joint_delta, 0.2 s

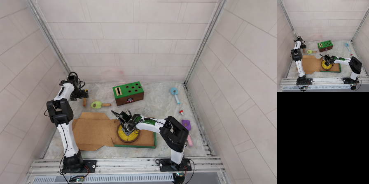R joints 55 104 67 -37 3 14, 224 2 42, 21 20 -96, -66 75 1, 27. L joints 13 133 118 -61 -1 -3, 501 417 72, 24 7 -97, -25 97 1, 92. Camera -122 -58 893, 64 -2 -77, -2 -100 1

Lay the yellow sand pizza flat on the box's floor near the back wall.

R500519485508499500473 L500500500500500500501
